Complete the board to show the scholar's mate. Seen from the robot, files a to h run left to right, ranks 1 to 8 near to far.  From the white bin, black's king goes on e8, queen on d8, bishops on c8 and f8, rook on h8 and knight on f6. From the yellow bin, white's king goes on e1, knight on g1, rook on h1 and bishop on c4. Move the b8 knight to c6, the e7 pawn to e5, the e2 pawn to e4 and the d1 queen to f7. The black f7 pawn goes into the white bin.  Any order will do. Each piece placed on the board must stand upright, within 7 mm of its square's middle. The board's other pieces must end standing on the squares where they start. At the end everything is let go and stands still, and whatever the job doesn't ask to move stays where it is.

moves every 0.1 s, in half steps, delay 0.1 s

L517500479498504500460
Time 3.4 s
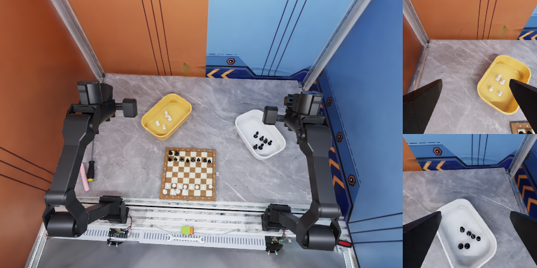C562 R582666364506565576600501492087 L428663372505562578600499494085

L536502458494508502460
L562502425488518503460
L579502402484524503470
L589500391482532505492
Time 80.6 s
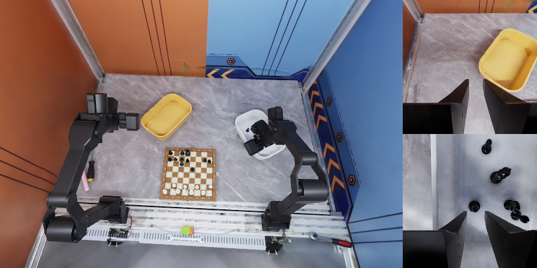C562 R571726358488597523588500548022 L428678364504574567600500494017

R498524504
R498520504
R498518504
R498510502
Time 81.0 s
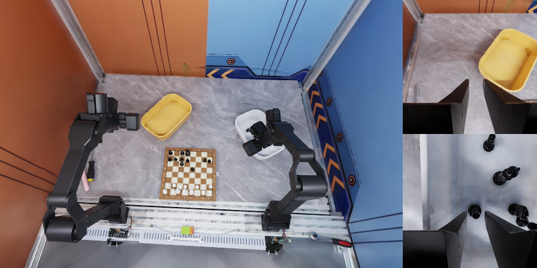C562 R571730358488597523588500548022 L428678364504574567600500494017

R500506502
R498504500500502500485
R498504500500502500485
hold
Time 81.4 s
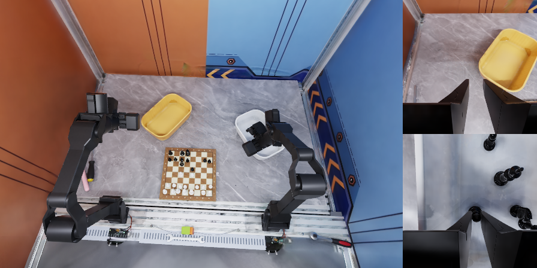C562 R570731359488597523588500547008 L428678364504574567600500494017

hold
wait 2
R502474498
R502448498
R492406498500492500500
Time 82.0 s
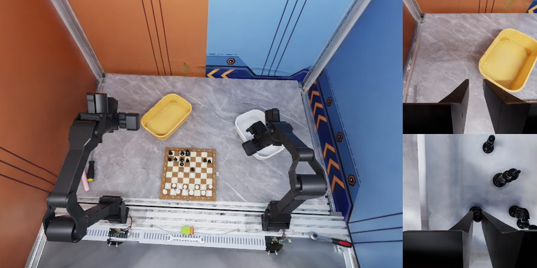C562 R571726358488597522588500547008 L428678364504574567600500494017

R482380493500486500500
R449380490500480500500
R419396482500476500500
R389430481500470500500
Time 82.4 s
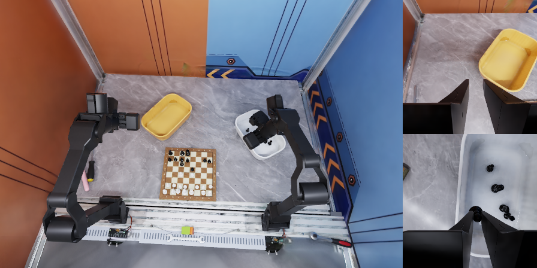C562 R561704357485597520582500558008 L428678364504574567600500494017

R375456480502468500500
R365482477500466502500
R365492477500468502500
R365502477500468500500
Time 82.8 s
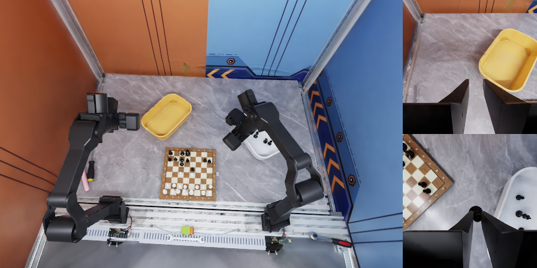C562 R535699353480597517566500575008 L428678364504574567600500494017

R365504479500468500500
R371526480500470500500
R377546482502472502500
R411580486500476500500
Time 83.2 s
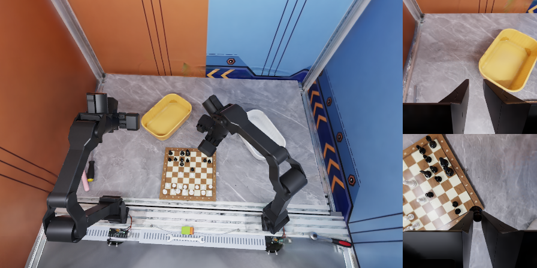C562 R509704349478597512549500587008 L428678364504574567600500494017

R442600495500480500500
R476588501500490500500
R490564500
R498528500
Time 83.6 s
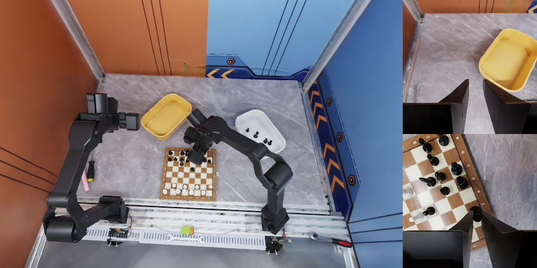C562 R502721348477597510541500591008 L428678364504574567600500494017

R500510500
hold
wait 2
R500506500
R500516500
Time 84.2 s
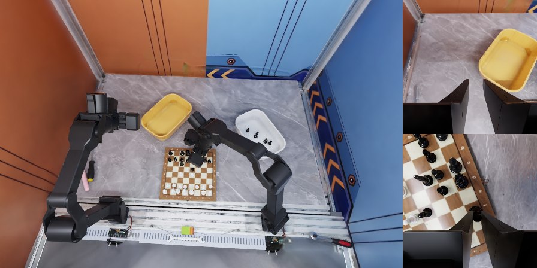C562 R502723348477597510541500591008 L428678364504574567600500494017

R500522500
R498522502
R498516502
R500514500
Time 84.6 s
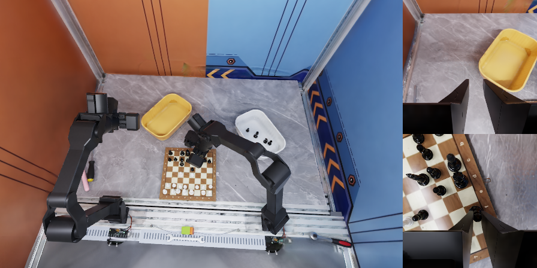C562 R502726348477597511541500591008 L428678364504574567600500494017

R500508500
R500506500
R500504500500500500514
R502504498500500500514
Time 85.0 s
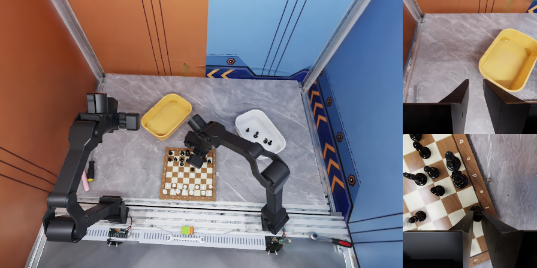C562 R502728348477597511541500591013 L428678364504574567600500494017

R502502498500500500509
hold
hold
hold
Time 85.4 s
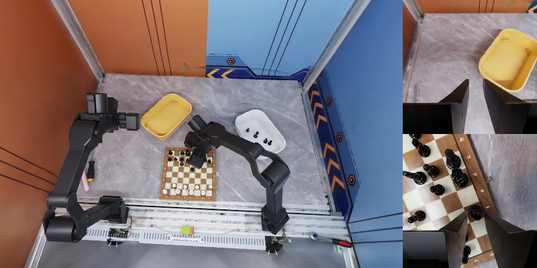C562 R502728348477597511541500591021 L428678364504574567600500494017

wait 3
R502476500500502500500
R502452500
R537428510500516500500
R569420521500530500500
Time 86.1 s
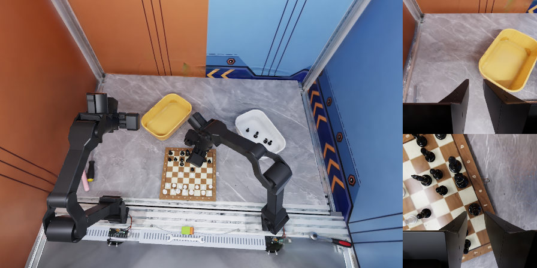C562 R504720348477597511544500590021 L428678364504574567600500494017

R604442533500544500500
R618468538500550500500
R628490540498554500500
R630496540498556500500
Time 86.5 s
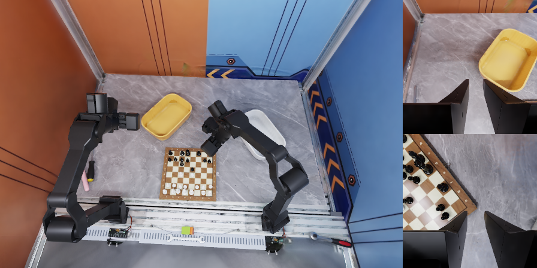C562 R527711356482597518572500570021 L428678364504574567600500494017

R630500538500558500500
R630502540500560500500
R628504542500556500500
R628506542500552502500
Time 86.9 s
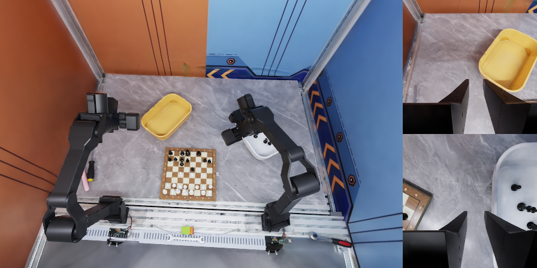C562 R553711364491597524594500535021 L428678364504574567600500494017

R616520542502544500500
R604532543500536500500
R562542531500522500500
R525546523500512500500
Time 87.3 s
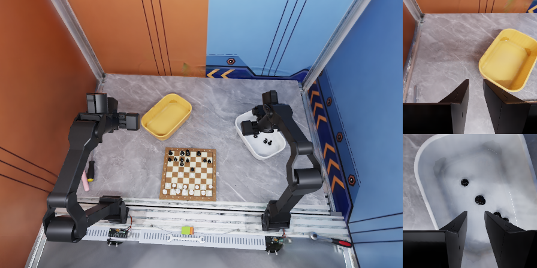C562 R574717371497597526599500510021 L428678364504574567600500494017

R500528510
R500510502
hold
hold
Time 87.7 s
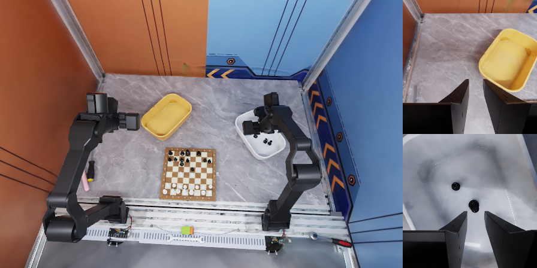C562 R573721372497597526600500509021 L428679364504574567600500494017

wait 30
R500510504
R500520506
R500526504
R500526504
R500522504
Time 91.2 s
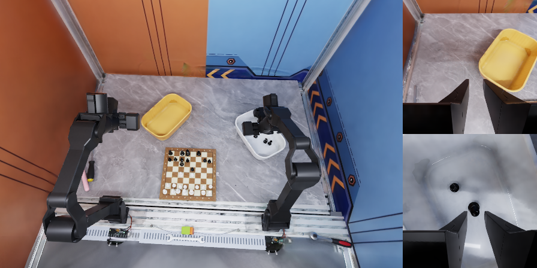C562 R573725373497597526600500509021 L428679364504574567600500494017

R498518504
R500510502
R500506502
R500504500500498500486
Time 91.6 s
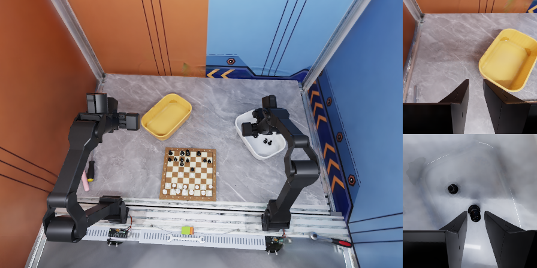C562 R573727374497597526600500509021 L428679364504574567600500494017

R500504500500498500486
R500504498
hold
hold
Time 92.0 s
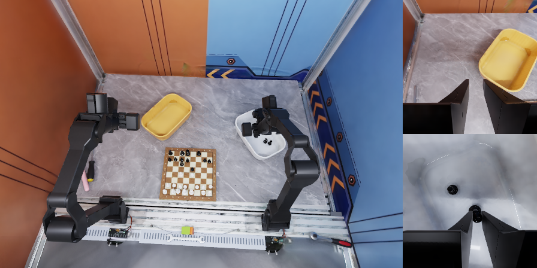C562 R573727374497596526600500510009 L428679364504574567600500494017

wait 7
R500474500
R500448500
R484410497500492500500
R469386489500484500500
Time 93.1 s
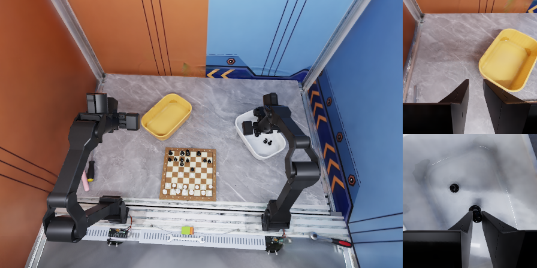C562 R573719373497597525599500511009 L428679364504574567600500494017

R433396477502474500500
R404420467502470500500
R380454460500466500500
R374474458500466500500
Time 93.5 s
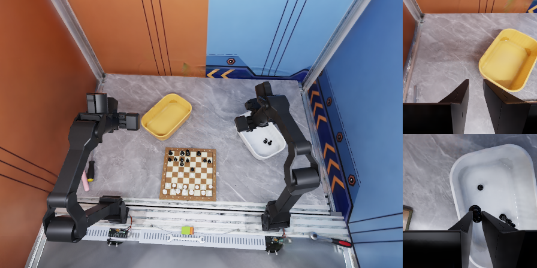C562 R555702368492597524595500531009 L428679364504574567600500494017

R372490456500464502500
R370494456502462502500
R370496456502460502500
R370496458502462500500
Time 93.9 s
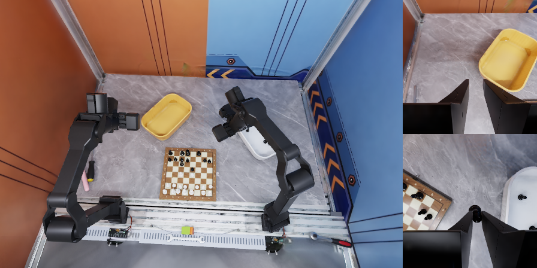C562 R529701359486597521583500555009 L428679364504574567600500494017

R372502458500464500500
R372504458502468500500
R382524462502474502500
R396540467500478502500
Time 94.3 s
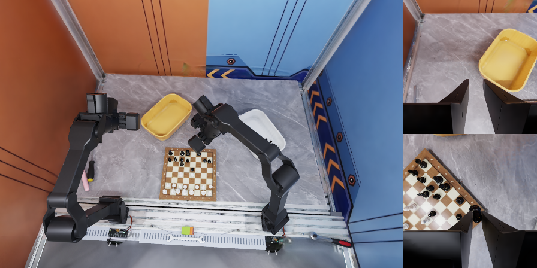C562 R504703350481597517568500573009 L428679364504574567600500494017

R439550483500486502500
R474548495500494500500
R494528504
R498508500
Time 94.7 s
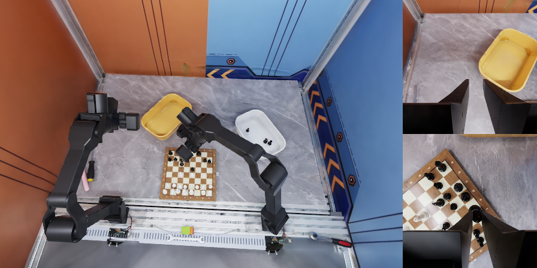C562 R496713348481597516564500577009 L428679364504574567600500494017

hold
hold
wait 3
R496512500
R496528500
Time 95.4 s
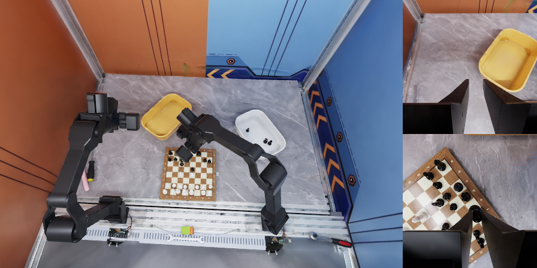C562 R496713348480597516564500577009 L428679364504574567600500494017

R498538500
R500538500
R498532502
R498528502
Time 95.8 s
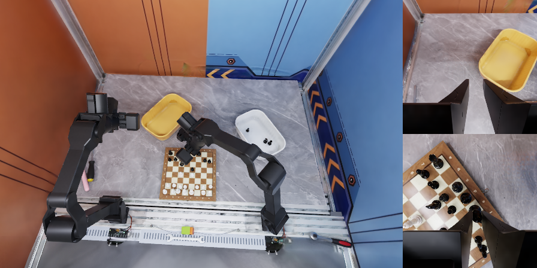C562 R496720348480597516564500577009 L428679364504574567600500494017

R498522500
R500518500
R500512500
R500508500
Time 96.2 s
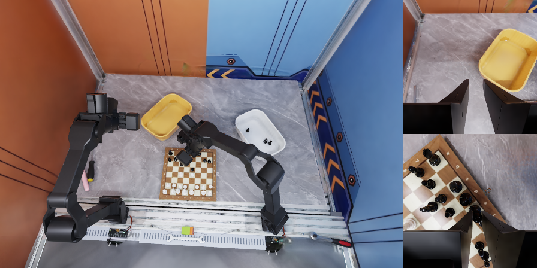C562 R496724348480597516564500577009 L428679364504574567600500494017

R502504500500500500514
R502504500500500500514
R500504500500500500509
hold
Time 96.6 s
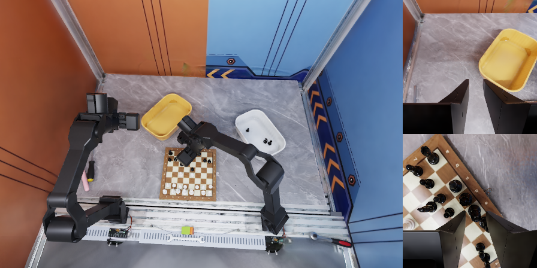C562 R496724348480597516564500577020 L428679364504574567600500494017

hold
hold
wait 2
R504474500500504500500
R506446500500510500500
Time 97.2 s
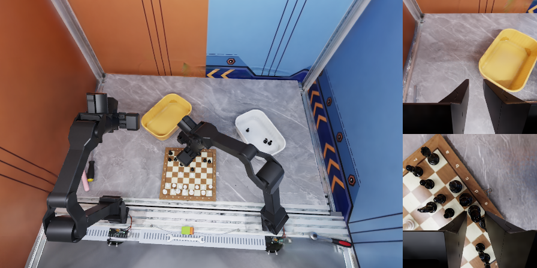C562 R495723348480597516564500577022 L428679364504574567600500494017

R551430512500540502500
R593432519498568502500
R621458526498590502500
R625480526498598502500
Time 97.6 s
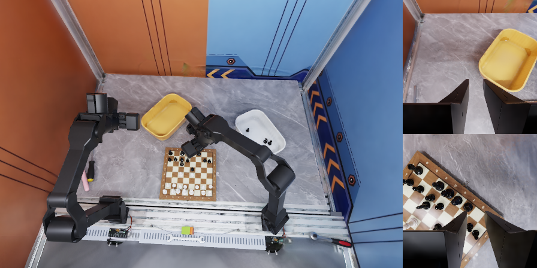C562 R511710352488597523589501545022 L428679364504574567600500494017

R621496524498602502500
R615498522498602502500
R609502521498602502500
R607502521498602502500
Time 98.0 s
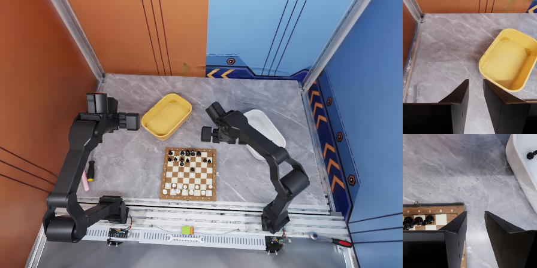C562 R534709356506597525597501476022 L428679364504574567600500494017

R607500521498600502500
R605500521498600502500
R607502521500602502500
R611502521500602502500
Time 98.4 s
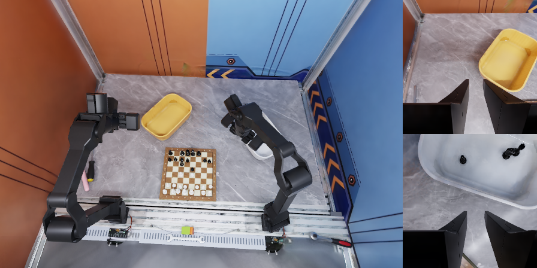C562 R555709360521597515558500418022 L428679364504574567600500494017

R619510520500602502500
R623518522500602502500
R615544516498588502500
R603562513498576500500
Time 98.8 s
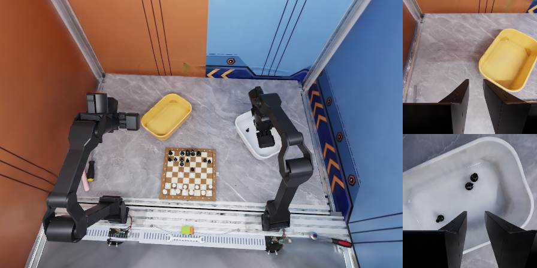C562 R579713363526597498491500400022 L428679364504574567600500494017

R562566505500546500500
R530558501500522500500
R508532500
R504510500
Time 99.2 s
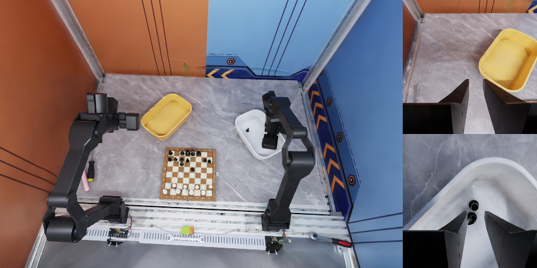C562 R587725364525597493471500404022 L428679364504574567600500494017

hold
hold
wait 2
R500510500
R502518500
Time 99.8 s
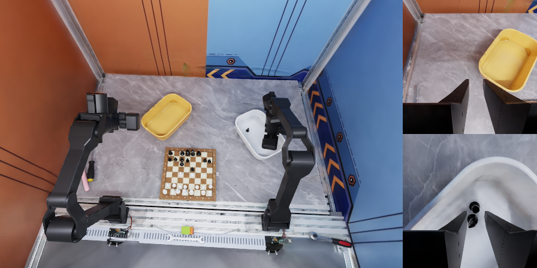C562 R588725363525597492471500404022 L428679364504574567600500494017

R502524498
R504524500
R504520500
R504516500
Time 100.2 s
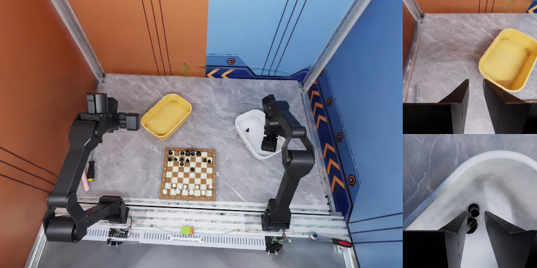C562 R588729363525597492471500404022 L428679364504574567600500494017

R502510500
R502506500
R502504500500500500485
R502502500500500500485
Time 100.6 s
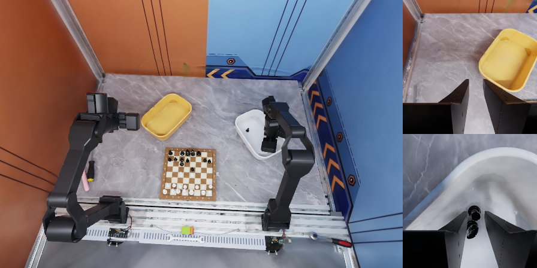C562 R588731363525597492471500404011 L428679364504574567600500494017

hold
hold
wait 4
R500476498
R500450498
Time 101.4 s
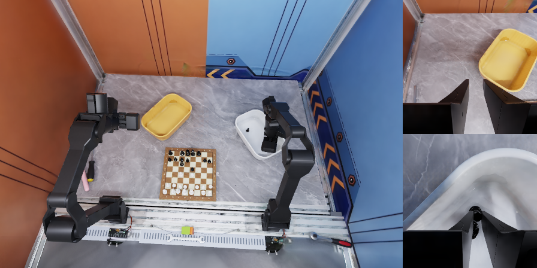C562 R589730363525597493471500404008 L428679364504574567600500494017

R488408495502492500500
R474382493502482500500
R435392485502470500500
R407412477500464500500
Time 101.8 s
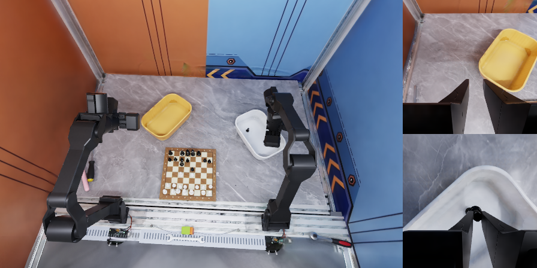C562 R583710361525597495482500402008 L428679364504574567600500494017

R380450472500458500500
R372470470500458500500
R366490467500456500500
R366496469500454500500
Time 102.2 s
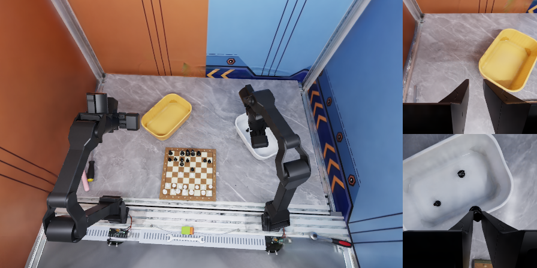C562 R558703357526597503512500401008 L428679364504574567600500494017

R366500471502454500500
R366500471502454500500
R368516470500458500500
R370530472500462500500
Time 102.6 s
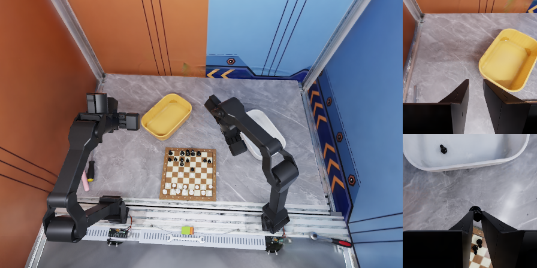C562 R531704350523597511542500409008 L428679364504574567600500494017

R401562481500468500500
R425586488502474502500
R464580496502486500500
R486562501
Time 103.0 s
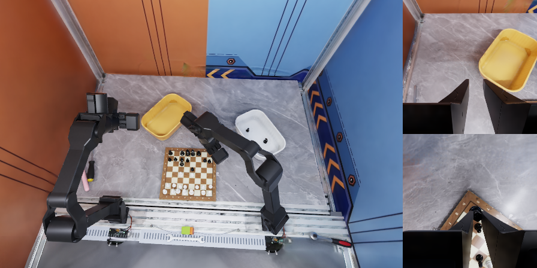C562 R515719347520597516558501418008 L428679364504574567600500494017

R500530502
R500510502
hold
hold
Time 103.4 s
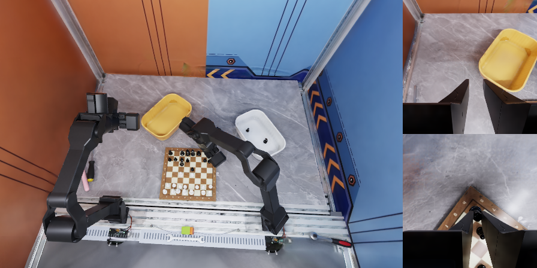C562 R516723347521596515557500418008 L428679364504574567600500494017

hold
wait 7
R500508500
R500516500
R500522500498498500500
